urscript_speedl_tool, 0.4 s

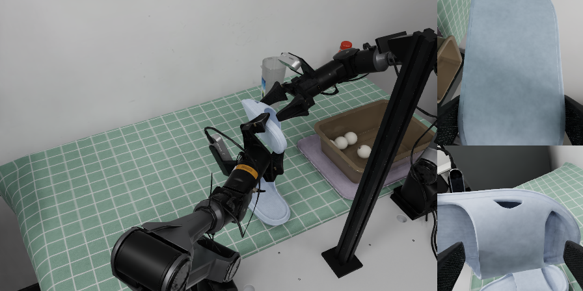R 132 628 793, -86 34 -39, -28 32 91, 99. L 115 612 677, 45 -1 89, -41 -89 20, 90. Camera 872, 0 69 72, 100 0 0

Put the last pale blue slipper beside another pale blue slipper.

speedl(in_tool([0.000, -0.001, 0.031, 0.00, 0.00, 0.00]), a=5) # right
rq_move(1) # right
speedl(in_tool([0.000, 0.000, 0.000, 0.00, 0.00, 0.00]), a=5) # left
rq_move(128) # left
